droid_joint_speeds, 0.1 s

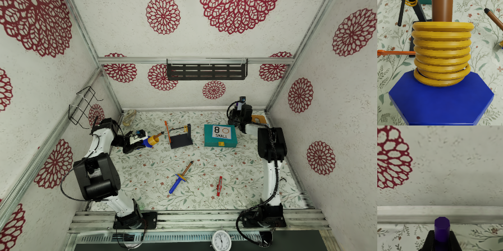R joints 1 135 92 26 2 1, 658 -289 134, 97 -1 -26, -1 -100 0, 12. L joints 19 96 75 -66 45 98, 330 295 175, 28 -65 -71, -96 -22 -17, 19. Camera -127 54 885, 64 -1 -77, -1 -100 0

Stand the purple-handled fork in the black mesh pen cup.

[0.00, 0.01, 0.03, -0.01, 0.00, 0.00, 1.00, 0.00, 0.00, 0.00, 0.00, 0.00, 0.00, 1.00]
